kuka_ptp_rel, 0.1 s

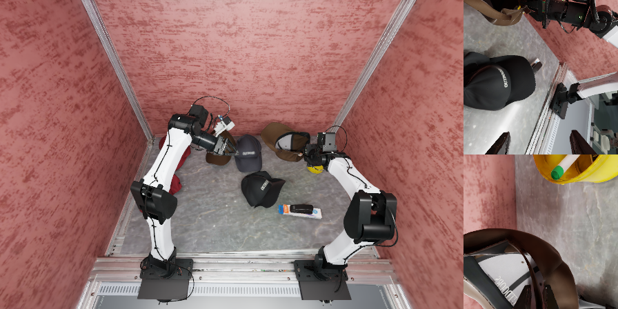R joints -2 96 75 -25 -5 84, 470 -308 190, 70 4 -71, -71 -10 -70, 8. L joints -16 112 127 -83 57 11, 342 51 340, -6 -86 -51, -61 -37 70, 50. Camera -117 60 890, 63 -1 -77, 1 -100 1

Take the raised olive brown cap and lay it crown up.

R: PTP_REL {A1 0.05, A2 -1.47, A3 -4.39, A4 5.53, A5 -2.59, A6 -1.17}
R: GRIP(0.0)
